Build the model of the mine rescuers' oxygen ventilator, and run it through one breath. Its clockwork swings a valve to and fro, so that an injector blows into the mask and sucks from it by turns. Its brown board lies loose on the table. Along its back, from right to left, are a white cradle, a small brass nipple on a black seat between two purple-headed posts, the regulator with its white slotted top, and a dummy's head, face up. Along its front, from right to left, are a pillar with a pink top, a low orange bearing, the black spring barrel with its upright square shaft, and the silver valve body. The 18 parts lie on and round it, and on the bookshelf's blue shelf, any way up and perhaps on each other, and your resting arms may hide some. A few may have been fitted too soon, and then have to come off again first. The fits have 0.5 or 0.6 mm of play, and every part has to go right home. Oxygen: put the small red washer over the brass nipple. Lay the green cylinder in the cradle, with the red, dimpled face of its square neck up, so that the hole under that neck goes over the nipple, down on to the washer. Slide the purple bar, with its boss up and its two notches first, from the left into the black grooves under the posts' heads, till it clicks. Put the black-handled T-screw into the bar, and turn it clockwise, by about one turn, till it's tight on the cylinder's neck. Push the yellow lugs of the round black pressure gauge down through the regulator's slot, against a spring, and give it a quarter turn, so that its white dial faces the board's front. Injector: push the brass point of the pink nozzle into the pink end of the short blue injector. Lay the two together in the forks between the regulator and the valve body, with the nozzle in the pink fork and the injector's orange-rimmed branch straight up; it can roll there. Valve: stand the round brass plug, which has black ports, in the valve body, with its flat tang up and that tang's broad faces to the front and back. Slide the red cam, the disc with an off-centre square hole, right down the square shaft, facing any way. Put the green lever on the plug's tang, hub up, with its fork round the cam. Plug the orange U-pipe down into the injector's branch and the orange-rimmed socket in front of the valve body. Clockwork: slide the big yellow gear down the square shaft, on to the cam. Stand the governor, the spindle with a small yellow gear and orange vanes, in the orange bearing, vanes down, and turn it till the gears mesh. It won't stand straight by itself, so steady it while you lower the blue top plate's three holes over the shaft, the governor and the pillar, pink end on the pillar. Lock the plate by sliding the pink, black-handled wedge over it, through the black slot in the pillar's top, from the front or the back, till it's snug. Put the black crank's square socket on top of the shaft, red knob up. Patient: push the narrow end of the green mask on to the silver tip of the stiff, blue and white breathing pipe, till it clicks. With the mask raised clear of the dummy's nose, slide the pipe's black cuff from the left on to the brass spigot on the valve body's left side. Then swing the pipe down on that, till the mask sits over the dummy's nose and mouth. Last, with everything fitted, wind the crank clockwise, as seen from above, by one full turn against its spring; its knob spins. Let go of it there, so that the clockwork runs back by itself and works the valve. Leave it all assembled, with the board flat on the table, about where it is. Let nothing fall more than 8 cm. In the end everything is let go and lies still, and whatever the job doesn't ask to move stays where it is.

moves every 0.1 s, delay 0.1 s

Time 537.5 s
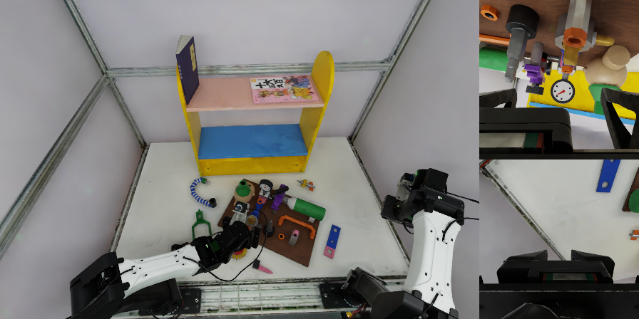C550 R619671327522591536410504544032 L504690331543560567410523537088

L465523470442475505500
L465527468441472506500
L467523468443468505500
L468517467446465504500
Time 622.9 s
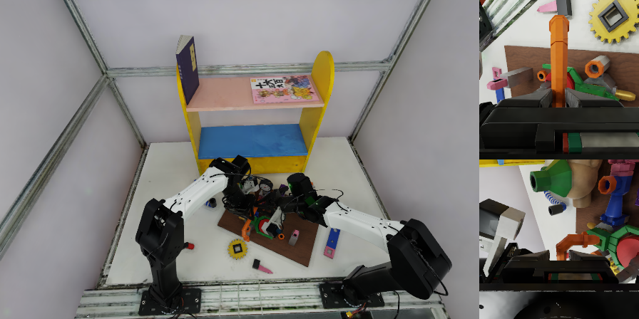C550 R512685342415548519543587475026 L506688332545585474424552538013

R538487487493505498500 L502500507503500508490
R539491484487510497500 L504499514506500515490
R544498481476520496500 L507498527513499526490
R551504482466529495500 L507503534517497536490
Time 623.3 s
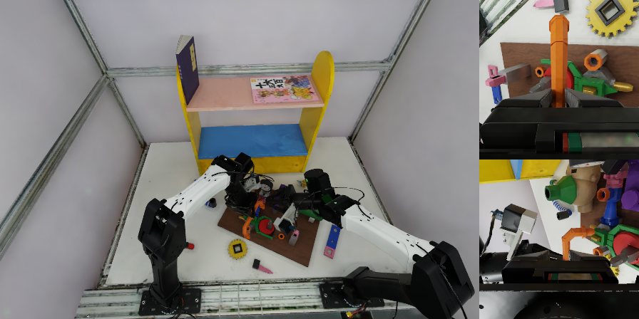C550 R524675341416547526539587469026 L509685336538590480420543543013

R556509484461537496500 L500512532518495538490
R557511486458542497500 L493519529517494536490
R555509488459545498500 L484525518511494527490
R554506489460547500500 L484526513506495518490
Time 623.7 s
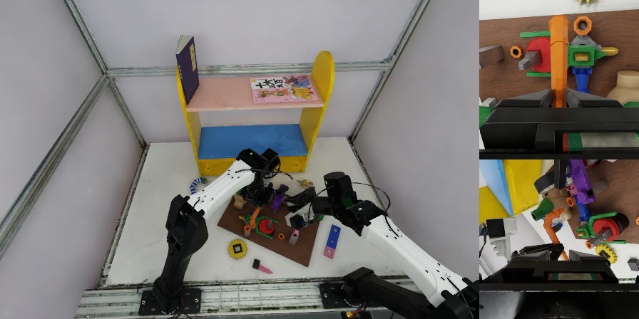C550 R540673338429558539520570432026 L514687343510599498413510548013

R554506488462548501500 L485520509503495511490
R555508487464549502500 L490516506501497507490
R554508487466550503500 L494511506501498504490
R554507486468551504500 L496509505501498503490
